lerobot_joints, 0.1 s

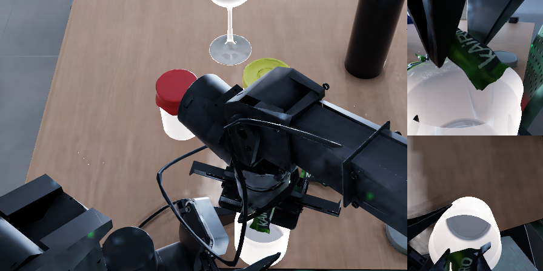R joints 45 118 106 -71 11 64, 319 -27 105, 19 -7 -98, -33 -94 0, 21. L joints -35 131 37 92 31 3, 318 -21 36, 43 -90 -3, -90 -43 -1, 69. Camera -1 5 705, 58 6 -81, 4 -100 -5
{"right_j1.pos": 45.0, "right_j2.pos": 118.2, "right_j3.pos": 106.0, "right_j4.pos": -71.5, "right_j5.pos": 10.9, "right_j6.pos": 64.1, "right_grip.pos": 24, "left_j1.pos": -35.2, "left_j2.pos": 131.2, "left_j3.pos": 37.2, "left_j4.pos": 92.5, "left_j5.pos": 30.7, "left_j6.pos": 2.7, "left_grip.pos": 80}

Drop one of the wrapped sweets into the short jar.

{"right_j1.pos": 45.8, "right_j2.pos": 117.3, "right_j3.pos": 104.2, "right_j4.pos": -69.8, "right_j5.pos": 11.4, "right_j6.pos": 65.2, "right_grip.pos": 17, "left_j1.pos": -35.2, "left_j2.pos": 131.2, "left_j3.pos": 37.2, "left_j4.pos": 92.5, "left_j5.pos": 30.7, "left_j6.pos": 2.7, "left_grip.pos": 33}
